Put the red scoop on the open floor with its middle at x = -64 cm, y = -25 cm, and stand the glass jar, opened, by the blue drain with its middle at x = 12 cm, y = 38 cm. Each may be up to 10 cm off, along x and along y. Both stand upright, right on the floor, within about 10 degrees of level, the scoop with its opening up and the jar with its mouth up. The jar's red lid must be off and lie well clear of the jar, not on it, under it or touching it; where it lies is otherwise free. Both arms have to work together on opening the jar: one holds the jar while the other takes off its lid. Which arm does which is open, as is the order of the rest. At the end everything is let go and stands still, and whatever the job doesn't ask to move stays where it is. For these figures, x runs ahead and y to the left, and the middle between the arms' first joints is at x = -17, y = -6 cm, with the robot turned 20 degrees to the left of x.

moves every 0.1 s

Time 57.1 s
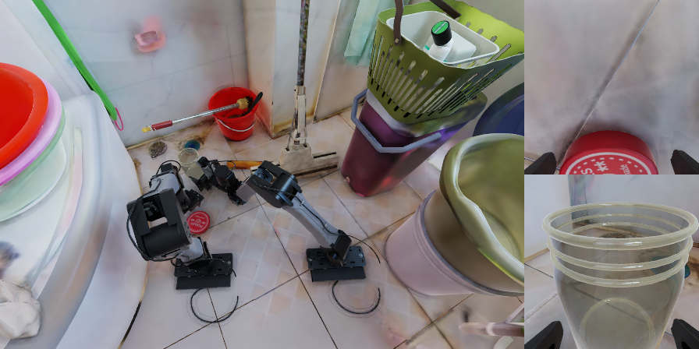C557 R428700393417513555555500583091 L428707344500600501556499583091

R514452491505500507500 L499467497
R515457490504500506500 L500469494
R517466489503500504500 L499469495
R515470491502500504500 L498471497
R512472493502500504500 L499475496
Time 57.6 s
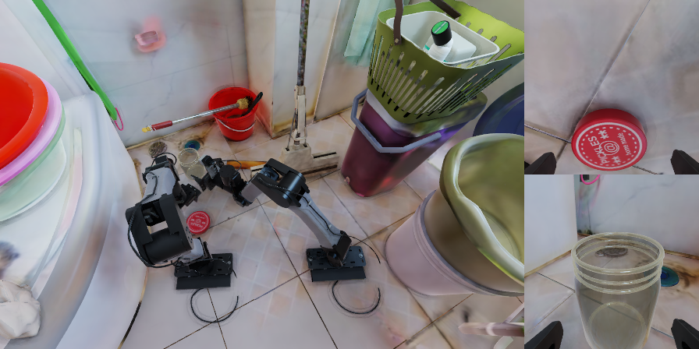C557 R433693389417510555555500583091 L427698344501600500556500583091

R508474495502500504500 L499482496
R507475496502500504500 L499483496
R507475496502500503500 L499483497
R509476495502500503500 L498481499
R509474495502500503500 L497480500
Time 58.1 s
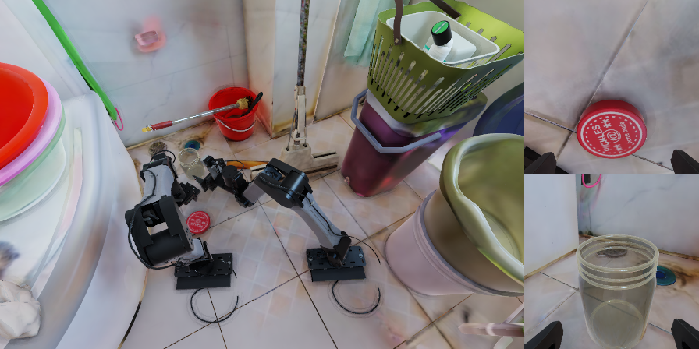C557 R435691388417510555555500583091 L428695344501600498556501583091

R509475495502500504500 L497480500
R507477496502500503500 L498483499
R505478497502500503500 L498486499
R504479498502500503500 L499488499
R504480499502500503500 L498489500
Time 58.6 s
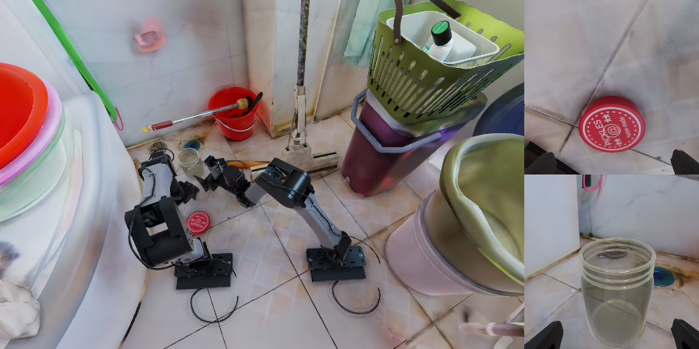C557 R436690387417509555555500583091 L427693344502600498556501583091

R504481498502500503500 L498489500
R503481499502500503500 L498489500
R502482499502500503500 L498491500
R501488500 L499495500
R501497500
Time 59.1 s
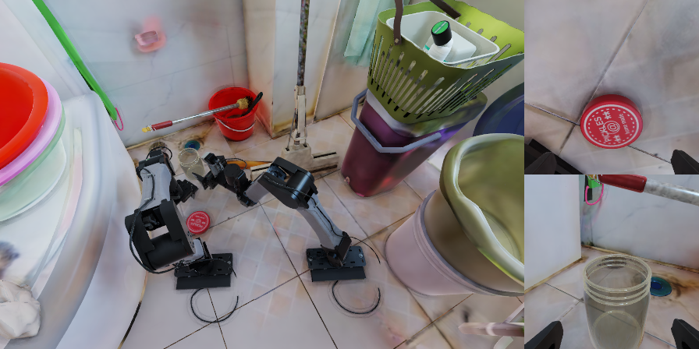C557 R437684387417505555555500583091 L427690344501600500555500583091

R501503500
R501505500
R501504500
R500503500
R500503501
